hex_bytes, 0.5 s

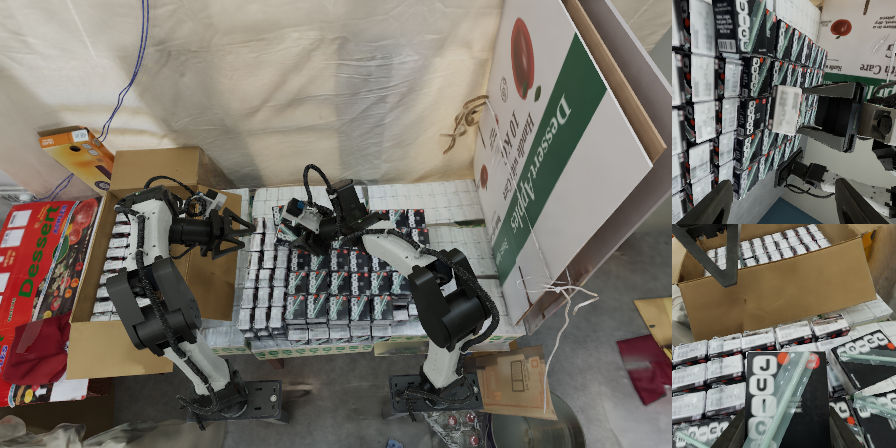R -99 826 427, -83 55 11, 18 8 98, 46. L -209 776 402, 83 52 18, 50 -85 14, 68. Camera 967, 0 87 49, 100 0 0

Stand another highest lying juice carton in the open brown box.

7F183A7B593984571F9128118229037C27BF849467
